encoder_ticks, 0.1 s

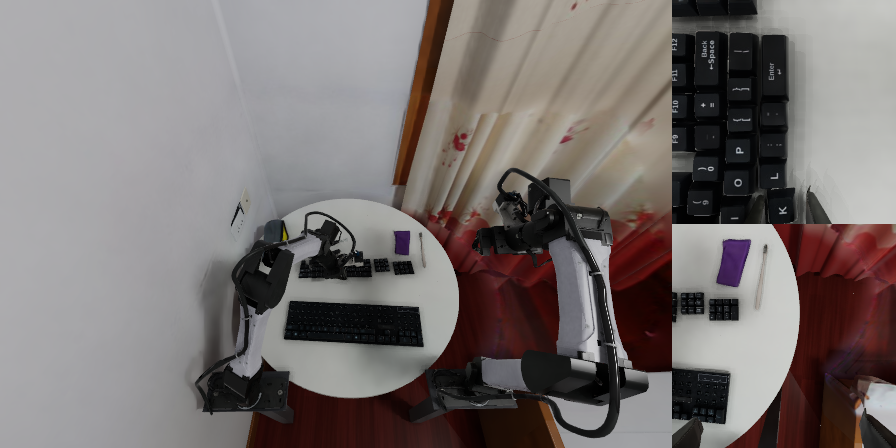R joints -12 77 99 -85 -7 -12, 275 -347 319, 46 2 -89, 3 -100 -1, 92. L joints -27 126 87 -39 27 59, 369 37 19, -3 -48 -88, -100 0 3, 22. Camera -127 53 883, 65 1 -76, -1 -100 -2
1908,2928,3170,1084,1974,1912,92,1737,3483,3039,1605,2351,2724,22

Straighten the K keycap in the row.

1908,2928,3170,1084,1974,1912,92,1737,3481,3039,1608,2353,2724,17
